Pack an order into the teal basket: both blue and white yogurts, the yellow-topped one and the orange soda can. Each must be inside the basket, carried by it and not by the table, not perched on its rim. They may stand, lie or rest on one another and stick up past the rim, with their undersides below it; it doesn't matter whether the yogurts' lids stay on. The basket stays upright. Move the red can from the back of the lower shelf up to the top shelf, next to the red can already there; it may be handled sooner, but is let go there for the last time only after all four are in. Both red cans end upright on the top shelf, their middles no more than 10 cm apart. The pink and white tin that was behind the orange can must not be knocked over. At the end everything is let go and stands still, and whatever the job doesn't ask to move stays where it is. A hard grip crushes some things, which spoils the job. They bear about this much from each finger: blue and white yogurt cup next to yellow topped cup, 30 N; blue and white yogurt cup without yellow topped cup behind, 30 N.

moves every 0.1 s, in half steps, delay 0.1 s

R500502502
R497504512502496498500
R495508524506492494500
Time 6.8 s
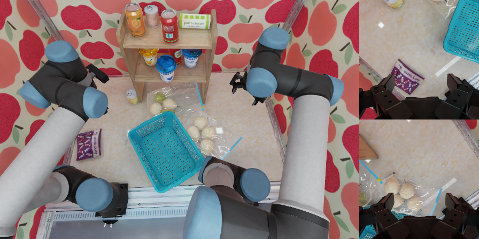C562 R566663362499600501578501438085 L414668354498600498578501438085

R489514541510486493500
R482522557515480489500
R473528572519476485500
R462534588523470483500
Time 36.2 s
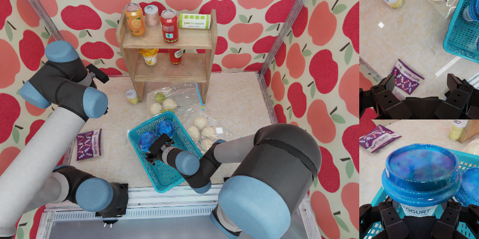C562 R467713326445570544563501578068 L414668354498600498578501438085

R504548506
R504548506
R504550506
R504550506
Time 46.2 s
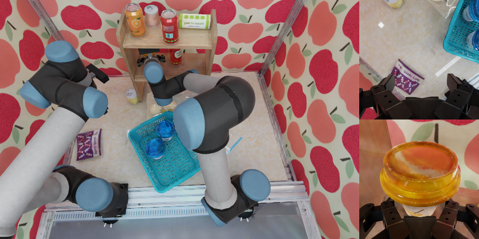C562 R460680439481552583598500522064 L414668354498600498578501438085

R506490462502510502500
R507490458502512502500
R507490458502512500500
R507490458502512500500
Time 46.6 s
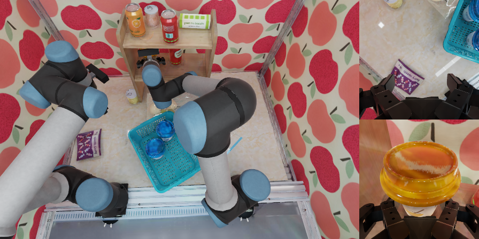C562 R461680435485552584598500518064 L414668354498600498578501438085

R507490460500512500500
R506490464500510500500
R509472446500518500500
R513454429500528500500
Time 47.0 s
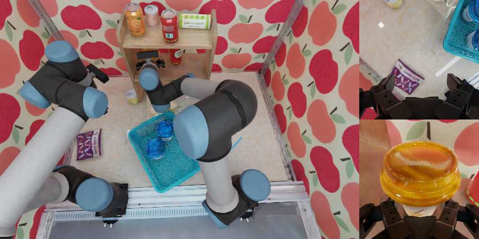C562 R462679431489552585599500513064 L414668354498600498578501438085

R512456437502524500500
R509464448502520500500
R506476466502512502500
R503484480502506502500
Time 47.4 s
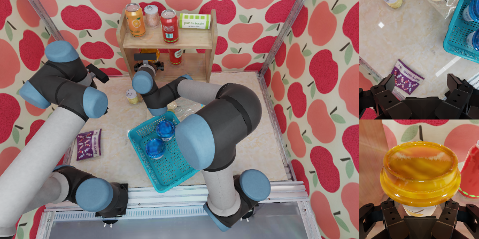C562 R463675424498552586600500503064 L414668354498600498578501438085

R501490488
R501492492
R500494494
R500496496
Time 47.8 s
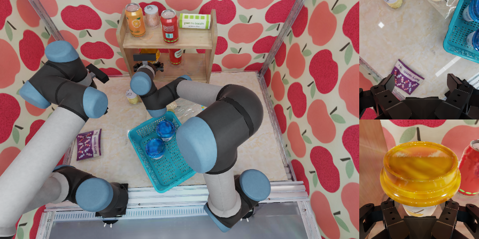C562 R464674422499551586600500501064 L414668354498600498578501438085

hold
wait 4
R493504482496500500500
R481514425492498501500
R468528338484496505500
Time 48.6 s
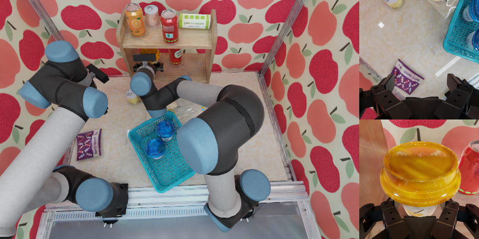C562 R463673421499551586600501501064 L414668354498600498578501438085

R464548239476494506500
R473542268478496507500
R493560203474494504500
R502546274480496503500
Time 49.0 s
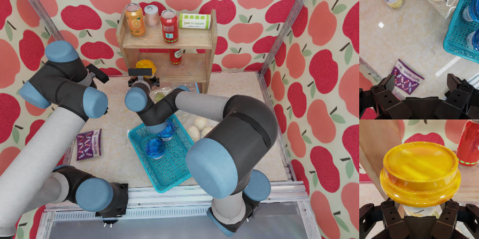C562 R459678394495559581600504503064 L414668354498600498578501438085

R532566211476496500500
R534552280482498501500
R571572224478498499500
R563558290484498497500
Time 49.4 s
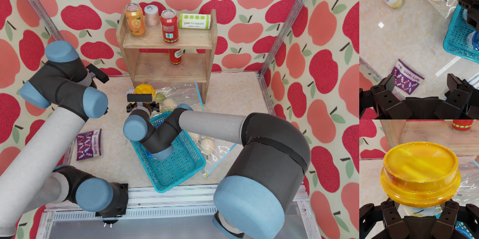C562 R461685363493566575600505505064 L414668354498600498578501438085

R602576248484498495500
R586560311488498495500
R622576285488498493500
R646584287490498493500
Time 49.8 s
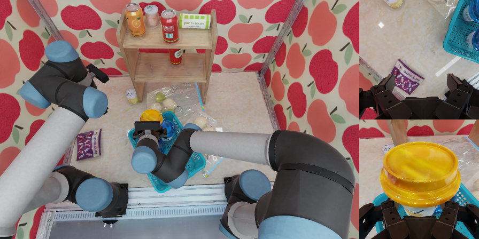C562 R472693336494571570600504505064 L414668354498600498578501438085

R623570333492500494500
R626570352494500494500
R603556392496500494500
R575540429
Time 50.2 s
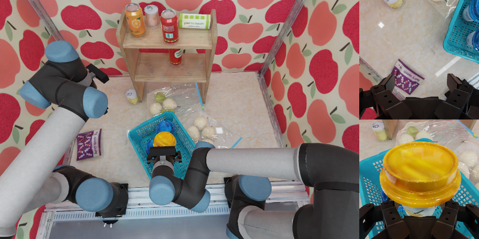C562 R485701317495573568600502506064 L414668354498600498578501438085

R549524457
R527514478
R515506489
R506504494
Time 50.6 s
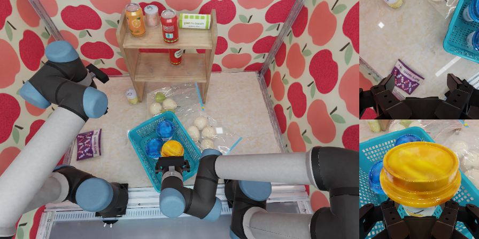C562 R492704310496574568600501506064 L414668354498600498578501438085

R504502498
hold
hold
hold
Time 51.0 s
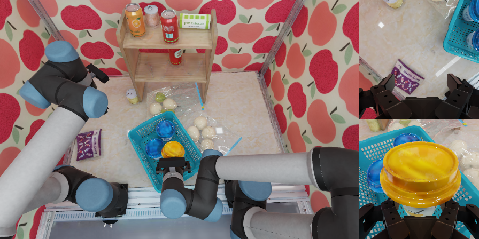C562 R493705310496574568600500506064 L414668354498600498578501438085

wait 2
R500510506
R501520512
R503530516
R505538520
R505542522
R507544522
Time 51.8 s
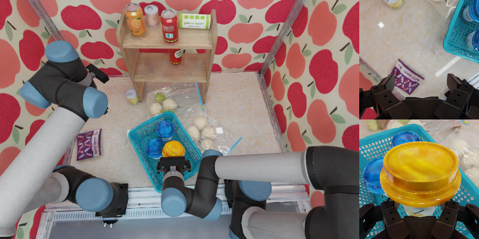C562 R493707311496573568600500506064 L414668354498600498578501438085

R505534518
R505536518
R505536518
R505540520
